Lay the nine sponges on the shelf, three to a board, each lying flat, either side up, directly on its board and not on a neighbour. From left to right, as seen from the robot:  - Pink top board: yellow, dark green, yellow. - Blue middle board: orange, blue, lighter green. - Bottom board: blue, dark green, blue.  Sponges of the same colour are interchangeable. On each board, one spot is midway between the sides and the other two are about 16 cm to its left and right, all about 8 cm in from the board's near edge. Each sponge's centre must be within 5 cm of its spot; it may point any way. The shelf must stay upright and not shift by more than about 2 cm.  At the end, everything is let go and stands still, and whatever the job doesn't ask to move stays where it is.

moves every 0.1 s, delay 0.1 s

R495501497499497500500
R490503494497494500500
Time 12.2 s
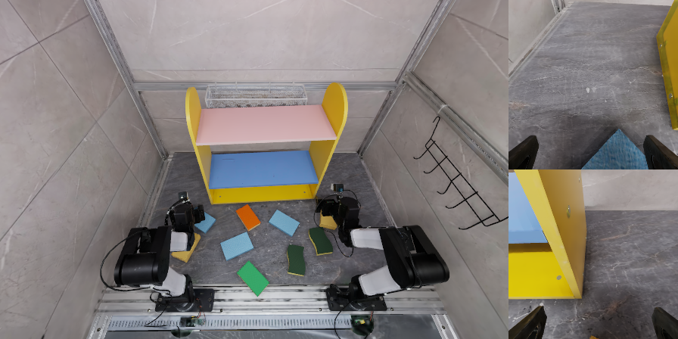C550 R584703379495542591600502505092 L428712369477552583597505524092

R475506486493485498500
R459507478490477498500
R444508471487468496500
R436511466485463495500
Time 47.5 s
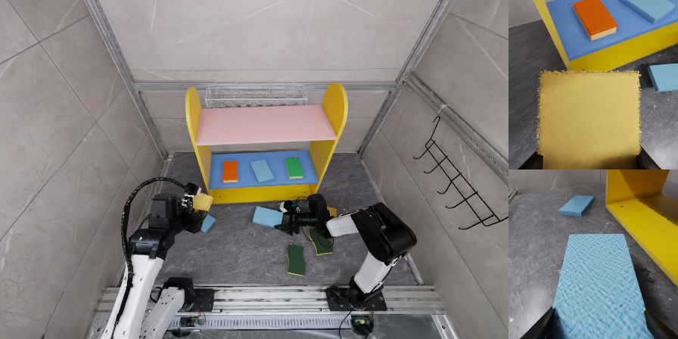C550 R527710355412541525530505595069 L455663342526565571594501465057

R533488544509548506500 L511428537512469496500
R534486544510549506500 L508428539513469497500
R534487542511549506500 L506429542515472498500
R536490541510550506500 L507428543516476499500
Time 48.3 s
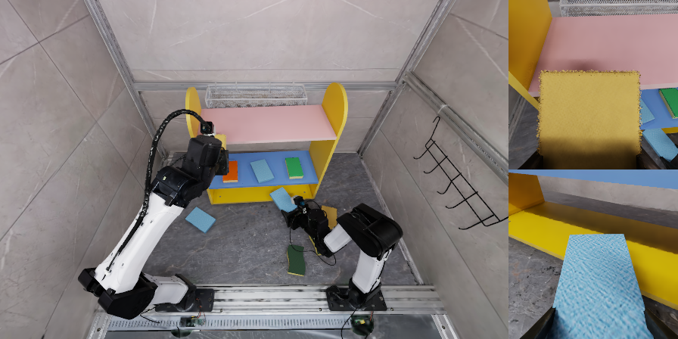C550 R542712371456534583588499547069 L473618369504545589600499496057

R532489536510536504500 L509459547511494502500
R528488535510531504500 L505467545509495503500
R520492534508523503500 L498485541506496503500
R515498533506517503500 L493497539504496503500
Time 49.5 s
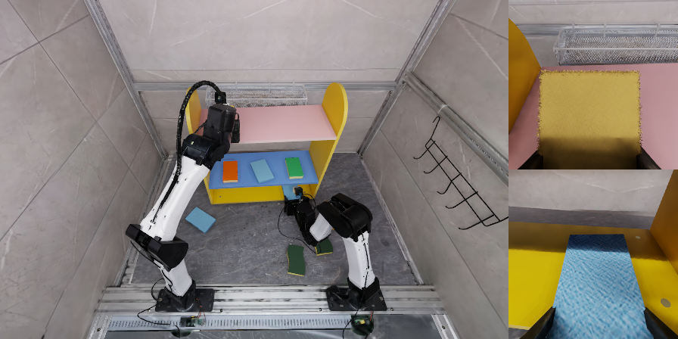C550 R548718390487528595599497514069 L478613394498537593600502501057

R507495505504506502500 L495489502505499499506
R507495505505506502500 L495489502505499499506
R507496504504506502500 L495490501505499499500
R506496502503505502500 L497491499504499499500
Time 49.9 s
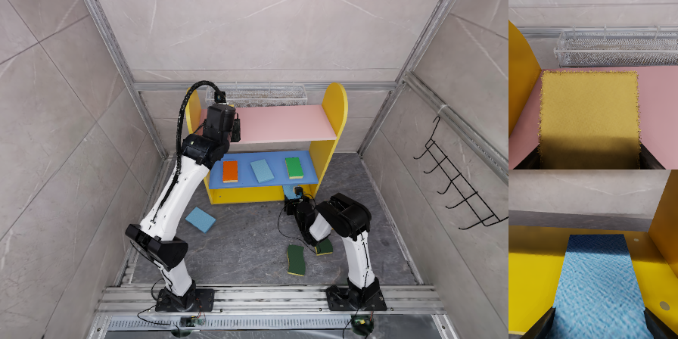C550 R549717391489526596599498512069 L477612395498536593600502502062

R504496501502503501500 L498492498503499499500
R502497501 L498494499
L499501505
L498506509498499500500
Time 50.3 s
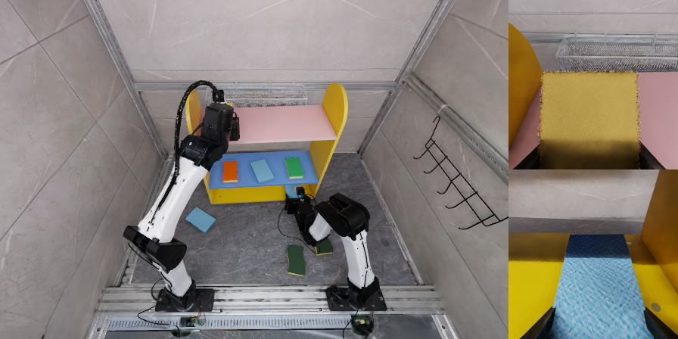C550 R550716392492523597600499508069 L477610395498533594600501502062

L498514515496499500500
L499522520495500500500
L503527519494501500500
L506529517493501500500
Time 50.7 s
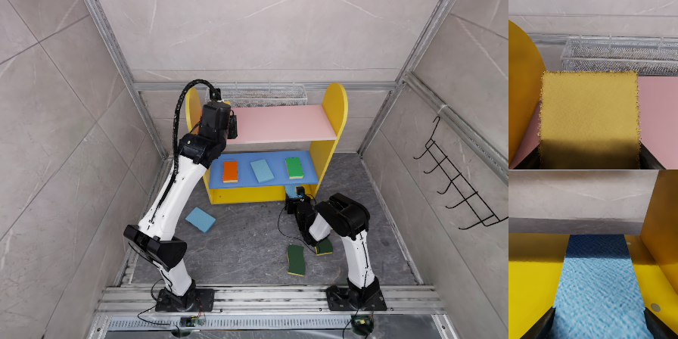C550 R550716392492523597600499508069 L475611397497533594600500504062

L508525513494501501500
L508522511495501501500
L507519509495501500500
L506518509496501500500
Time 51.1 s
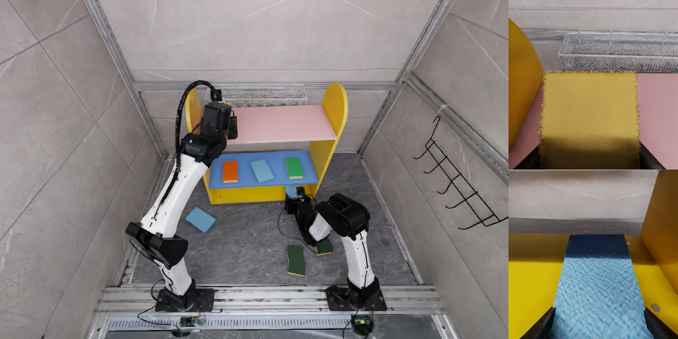C550 R550716392492523597600499508069 L475613399497534594600500503062

L506518509496501500500
L506518508496501500500
L505516507496501501500
L504513505496500500500
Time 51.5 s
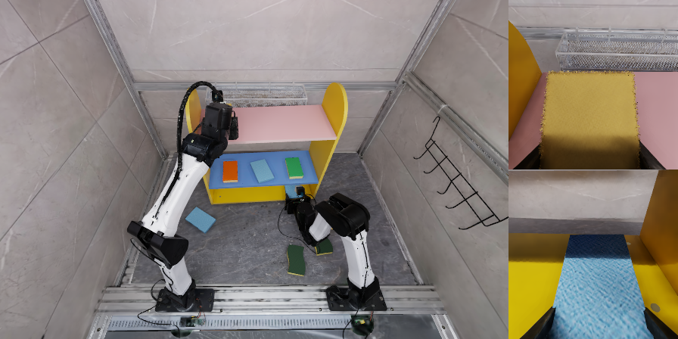C550 R550716392492523597600499508069 L476615400497535594600501503062

L502507502
L500502500
L499497497
L498495497
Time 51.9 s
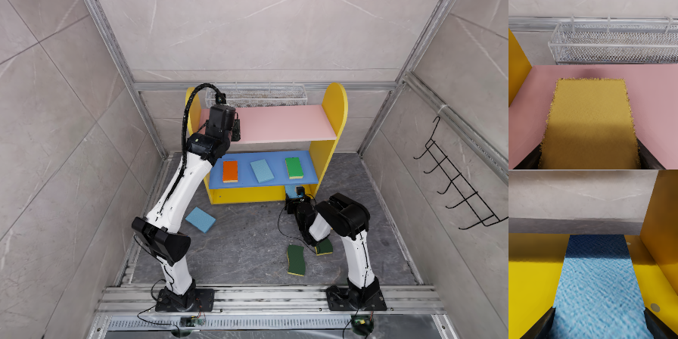C550 R550716392492523597600499508069 L477619402497538592600501502062

L498495497
L499495498
L499496498
L499496499
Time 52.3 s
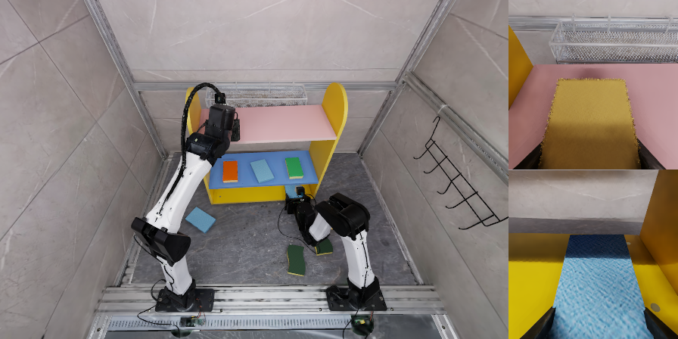C550 R550716392492523597600499508069 L477618401497539592600501503062

L499498499
L499498499
hold
R499500500500500500523 L499498500501500500529
R500500500500500500523 L499498500501500500529
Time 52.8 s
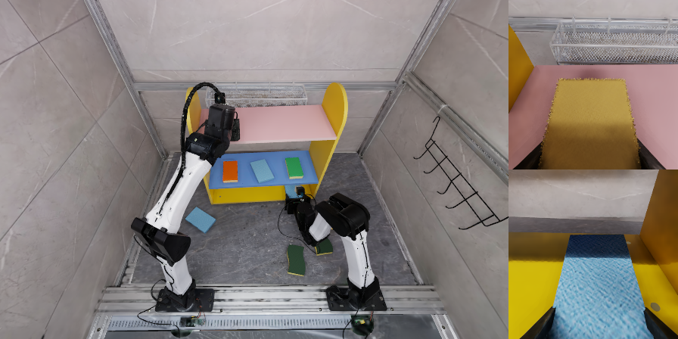C550 R550716392492524597600499508074 L477618401497539592600501503069

R500500500500500500513 L500498500501500500515
hold
hold
hold
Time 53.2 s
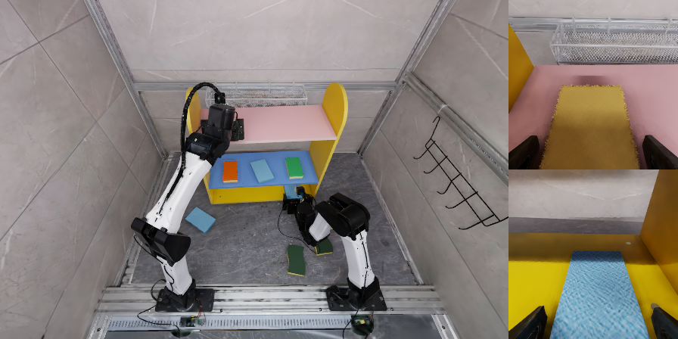C550 R550716392492524597600499508091 L477618401497539592600501503090

R500498493 L500495495
R501496487 L500491490
R503490472 L501482477
R504481460 L501473464
R503471453500500502500 L501472456
R504467454500501503500 L500476453
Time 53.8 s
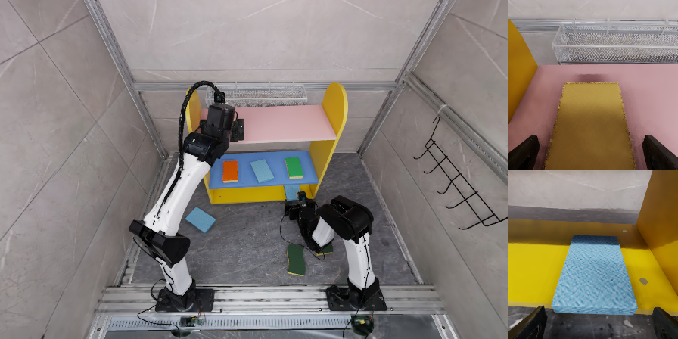C550 R552717383492528596599496510091 L477614397498538592600501502090

R508472457495503503500 L495499450497496501500
R511482458490503501500 L494522450494494501500
R513493461486503499500 L492550451491491502500
R515503462482502497500 L489562454491488502500
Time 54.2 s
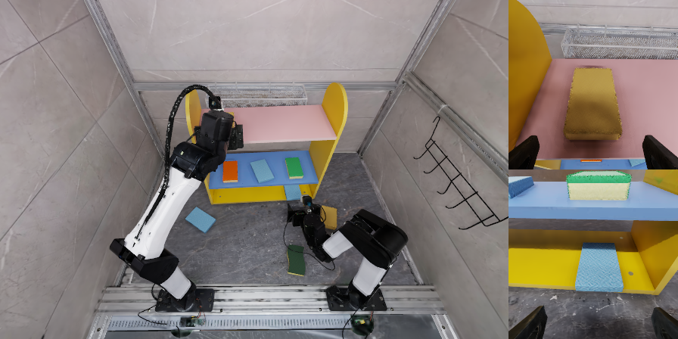C550 R552702369490529595599501511091 L477614378497539592600500503090

R517514465479501495500 L483570463494483501500
R518520465476501494500 L478570472499479499500
R519525467473499493500 L474572481502475499500
R518526470470496493500 L472572487505473499500
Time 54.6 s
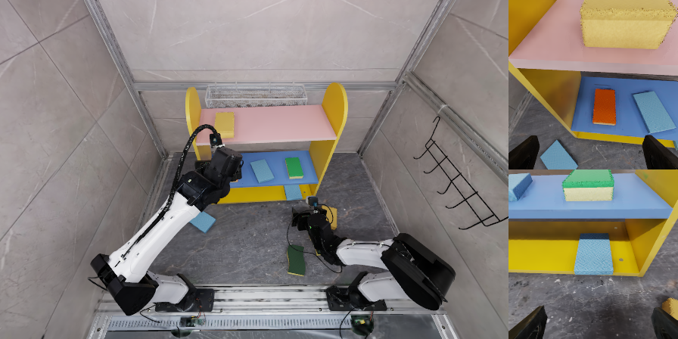C550 R557702361491544589600500510091 L471639367482548586598504518090

R520524467469494494500 L473570490507472499500
R524523460468494495500 L473570489507472499500
R527525447468492495500 L473569487508472499500
R528525440468491494500 L474572487507471500500
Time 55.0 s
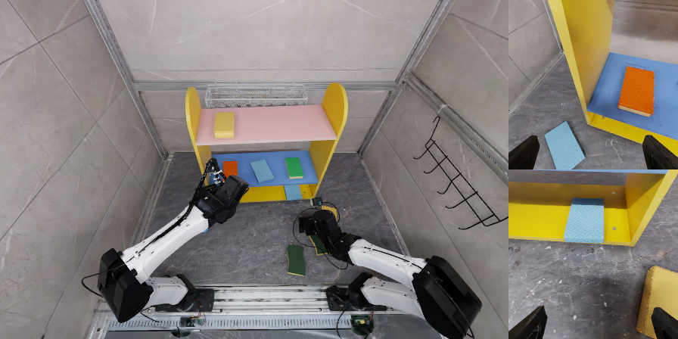C550 R562704354490563577599499513091 L464661364464547581592503539090

R526523441471492494500 L474578486505471502500
R523521445475492494500 L474580484504472503500
R517517456480493495500 L473575481504473503500
R512512466485494496500 L472571480504474504500
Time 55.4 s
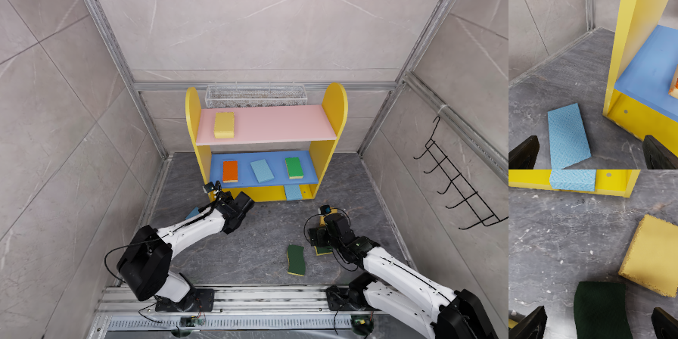C550 R572709339490580559598499518091 L458690361442547567576501565090

R506509477490495498500 L474558481504478505500
R502505485493496499500 L473548481503481506500
R501502491496497500500 L476532483502486507500
R500501494497498500500 L479521485500490508500
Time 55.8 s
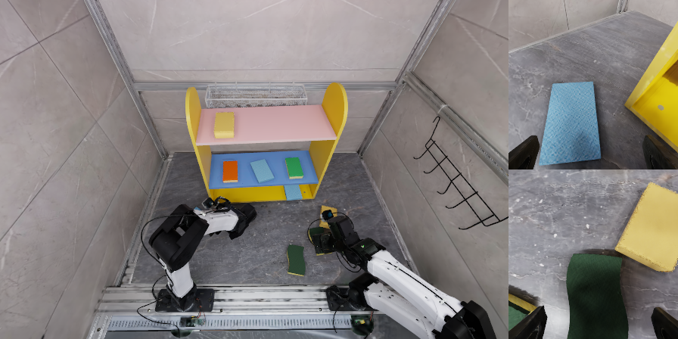C550 R573711334490584553598499521091 L455707359432547556562496578090

R500500496 L483510486498494509500
R499499496 L485504488497497510500
R499498497 L486500488495499511500
R499498499 L486500489494500511500
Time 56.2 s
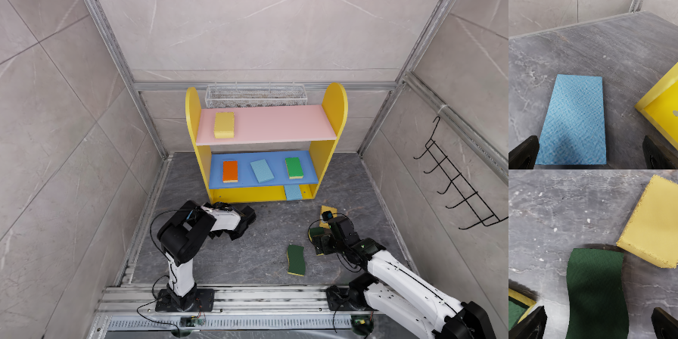C550 R573711333489585551597499522091 L453711358429546554556490582090

L486500489493500512500
L486500488493501512500
L487500489493501511500
L490499490494501509500
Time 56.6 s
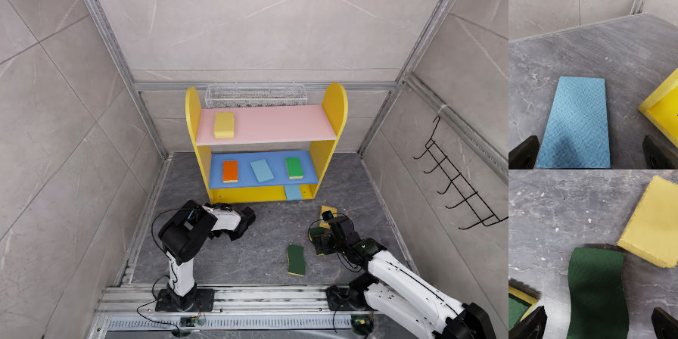C550 R573711333489585551597499522091 L451711357427544553556494582090

L493498493495500506500
L496499496497500504500
L498499498
hold
